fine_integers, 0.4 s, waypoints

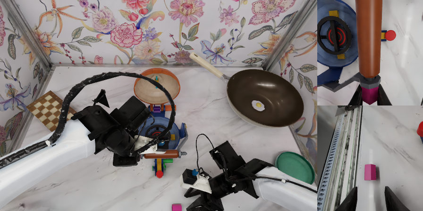R 103 -100 45, -27 73 -63, 92 1 -38, 43. L 223 72 132, 11 -20 -97, -99 -2 -11, 22. Camera 8 8 696, 58 -1 -81, 0 -100 1
10311,-9975,4468,-17348,-14832,-3718,4279,22318,7212,13192,21738,-21482,3460,2169

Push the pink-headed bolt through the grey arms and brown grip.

10055,-10058,4437,-17341,-14764,-3587,4394,22318,7235,13183,21730,-21480,3463,0
